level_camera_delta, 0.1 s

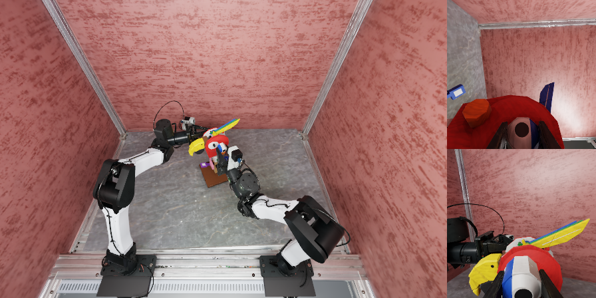R -3 580 477, -41 -29 87, 90 7 44, 30. L -71 613 598, 97 -1 25, 0 -100 -4, 30. Camera 889, 0 77 64, 100 0 0

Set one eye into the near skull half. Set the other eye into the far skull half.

R494519500502506497470 L500500500500500500470
